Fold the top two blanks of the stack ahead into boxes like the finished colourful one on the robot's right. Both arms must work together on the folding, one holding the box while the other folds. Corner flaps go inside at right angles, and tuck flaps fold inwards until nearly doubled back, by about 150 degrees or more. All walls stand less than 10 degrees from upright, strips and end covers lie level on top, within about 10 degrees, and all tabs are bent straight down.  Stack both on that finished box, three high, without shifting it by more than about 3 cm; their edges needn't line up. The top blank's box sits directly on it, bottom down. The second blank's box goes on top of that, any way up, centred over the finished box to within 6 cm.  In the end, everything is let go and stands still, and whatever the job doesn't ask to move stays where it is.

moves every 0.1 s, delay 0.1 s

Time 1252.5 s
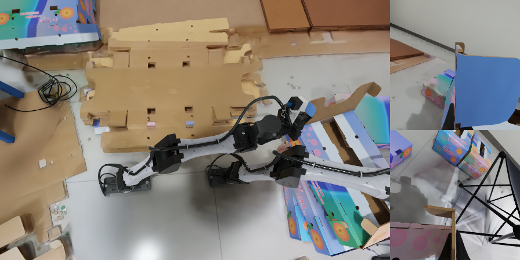C569 R676660254585553495528446421003 L604664326592490537532466412003

R498492502 L498492503
R500498503 L498495503
R501500503 L498497504
R501501502 L498497504
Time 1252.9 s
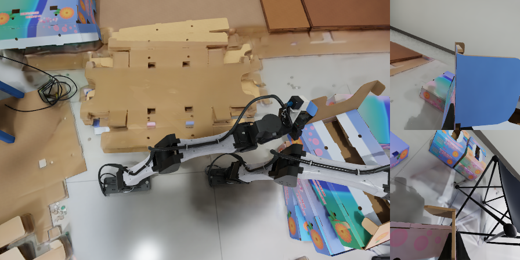C569 R675657254586550493527444422003 L604663325592488536531466411003

R501501502 L498497503
L499497502
L499497502
L499498501
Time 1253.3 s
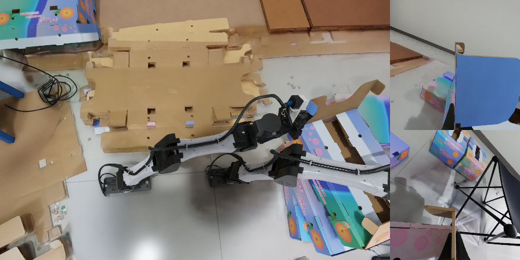C569 R675657254586550493527444422003 L604662326592488536531467411003

hold
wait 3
R498501504 L497500503
R495500509 L495499508
R490500516 L489499516
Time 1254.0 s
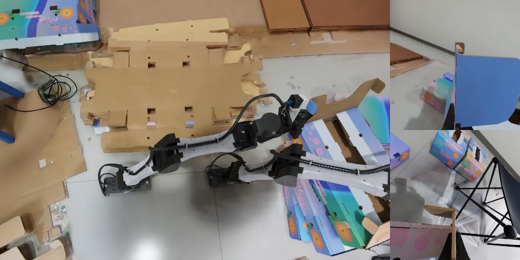C569 R675656255587549494527443422003 L604662327592487537531467411003

R485501522 L484500522
R478500529 L476499527
R474499533502500502498 L470494530499499501497
R471497535502499502498 L463492528499497501497
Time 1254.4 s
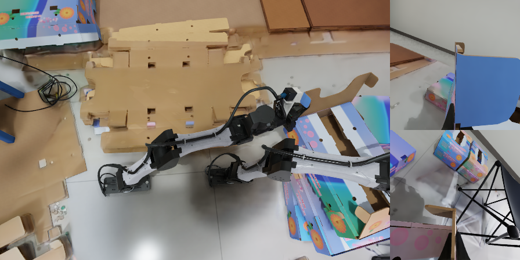C569 R671656262587550495528443423003 L600663334592487536531468410003

R471498535502498502498 L460492525498496501497
R480503522 L471497514498497501497
R481505522501498503498 L471500512498496501497
R480509526502497504498 L467505512498495502497
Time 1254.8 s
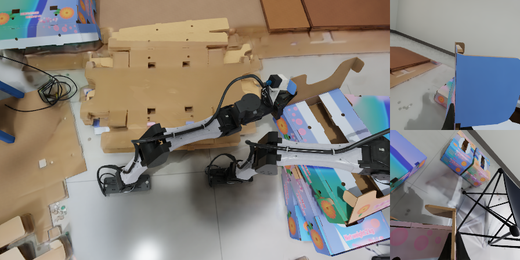C569 R663652273588548498530443424003 L589659343591486539533468411003

R476510533502495504498 L459504515498493503497
R473506536502494503498 L454499515498492502497
R472503537502494503498 L453496514499492501497
R472504537502494503498 L453499513499492501497
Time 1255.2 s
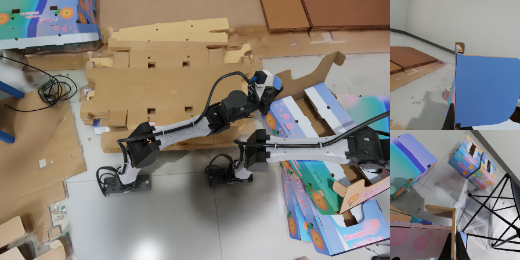C569 R655652284587549504536443426003 L577660348588487545540468414003

R473508536502494504498 L455503513499492501497
R474510536502494504498 L456505512499492502497
R475511536502494505498 L457505511499492502497
R474511536502494505498 L457505511499492502497
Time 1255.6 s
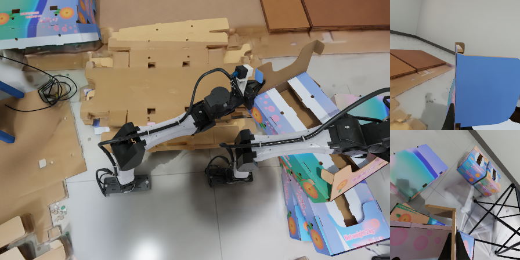C569 R646650296587548512542443429003 L563658354584487553547467418003

R474510535502494505498 L458505511499492502497
R473511535502495505498 L458506510499492502497
R473511535502495505498 L458507510499492502497
R473512534502495505498 L459507510499493502497
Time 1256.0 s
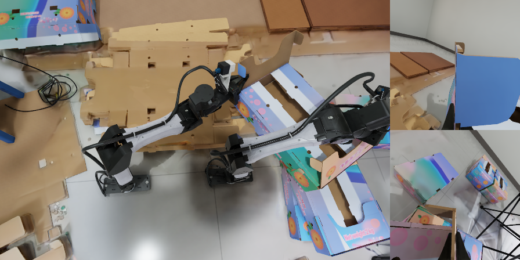C569 R637650309585549520548443433003 L549658359579487560554468422003

R482512521501498505498 L473508505499495502497
R483512521501498505498 L474509505498495502497
R480513525500497505498 L470512506498495503497
R475514532501495506498 L463512509498493503497
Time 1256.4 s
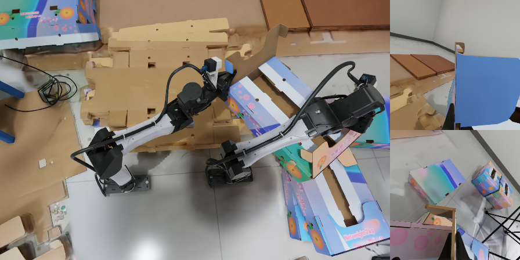C569 R630649318584548526552444436003 L539657362575486565559468426003

R473512533501495505498 L461510509499493502497
R482512521500498504498 L475511504499496502497
R482513521499498504498 L476513504498496503497
R480514524499498505498 L473515505498495503497
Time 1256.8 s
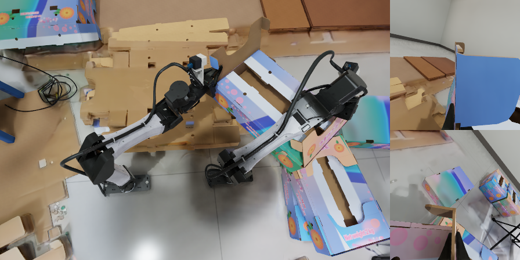C569 R622650328581548533557445439003 L528657366569486570564468430003

R484514518499499505498 L477513503498496503497
R484513517499499505498 L478513503498496503497
R485513516499499504498 L480514503498497503497
R484514518499499504498 L478514504498496502497
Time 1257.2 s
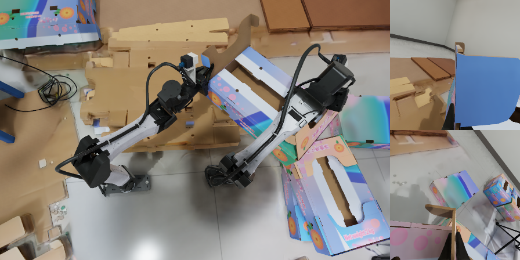C569 R616650336579549537561446442003 L520657368566486574568469434003

R489514512498500504498 L485514501498498502497
R491513509498501504498 L488514500498498502497
R492513508498501504498 L489514500498498503497
R492512509498501504498 L488513500498498502497
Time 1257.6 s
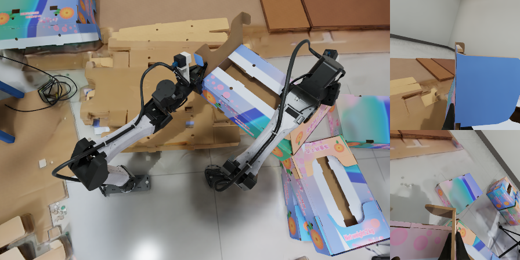C569 R612651341578549540563446444003 L515658370563486576570469436003

R493513509498501504498 L489512500498498502497
R494513508498501504498 L490513500497498502497
R495513508498501504498 L491513500498498502497
R495513508498501504498 L491514500497498502497
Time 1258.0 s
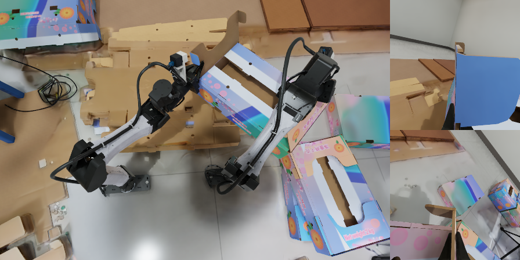C569 R610650343577549541564446445003 L512658371562485577571470437003

R495513509498501504498 L491514500497498502497
R497513507498501504498 L493514500497498502497
R499514505497501504498 L495515499497499502497
R500514504497501504498 L497515499497499502497
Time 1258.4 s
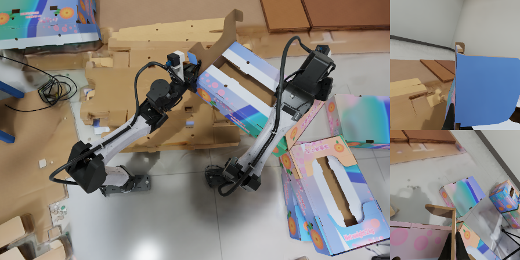C569 R608650345577548543564447445003 L510657371561485578572470437003

R501514504497501504498 L497515499497499502497
R501514504497501504498 L497514499497499502497
R501513504497501504498 L497514499497499502497
R501512504498501503498 L498511499498499502497
